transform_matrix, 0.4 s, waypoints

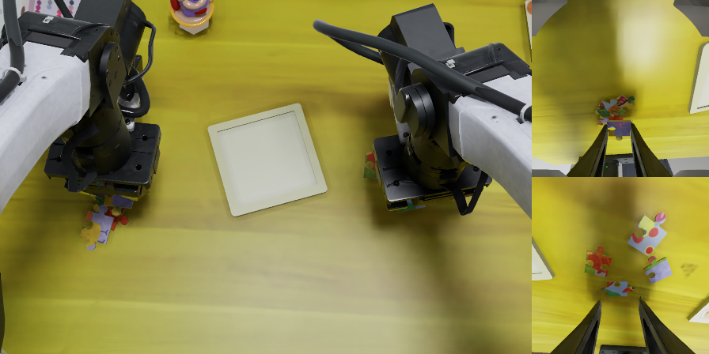R 249 -145 34, -1 -1 -100, 19 -98 1, 46. L 251 166 39, -14 -1 -99, -11 -99 3, 28. Camera 1 0 853, 31 1 -95, 0 -100 -2
right matrix: 0.983 0.186 -0.014 0.249 0.185 -0.983 -0.010 -0.145 -0.016 0.007 -1.000 0.034; gripper: 0.046
left matrix: 0.984 -0.112 -0.141 0.251 -0.115 -0.993 -0.013 0.166 -0.139 0.029 -0.990 0.039; gripper: 0.028

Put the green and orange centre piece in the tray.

right matrix: 0.983 0.185 -0.015 0.249 0.185 -0.983 -0.011 -0.145 -0.017 0.008 -1.000 0.034
left matrix: 0.994 -0.102 -0.037 0.205 -0.102 -0.995 0.001 0.153 -0.037 0.003 -0.999 0.042; gripper: 0.023
